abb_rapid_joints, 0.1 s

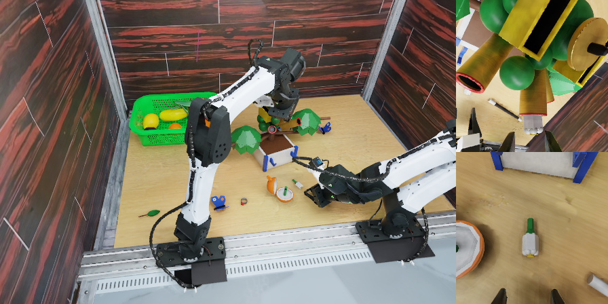R joints 72 65 14 0 32 33, 161 -103 35, 66 34 -67, 45 -89 0, 36. L joints -49 106 112 -64 0 -101, 304 -35 249, 34 -39 -86, 70 -50 50, 29. Camera -462 256 835, 72 -9 -68, -12 -99 0
T_ROB_R: MoveAbsJ [71.6,64.9,14.0,-0.2,31.7,33.4], vmax, fine, tool0;
T_ROB_R: g_MoveTo 35.9;
T_ROB_L: MoveAbsJ [-48.6,106.1,111.9,-64.5,0.4,-101.1], vmax, fine, tool0;
T_ROB_L: g_MoveTo 28.7;

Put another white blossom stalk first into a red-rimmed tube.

T_ROB_R: MoveAbsJ [70.9,64.6,14.7,0.5,32.2,32.6], vmax, fine, tool0;
T_ROB_R: g_MoveTo 36.0;
T_ROB_L: MoveAbsJ [-49.1,104.6,112.9,-66.0,0.6,-101.9], vmax, fine, tool0;
T_ROB_L: g_MoveTo 29.9;
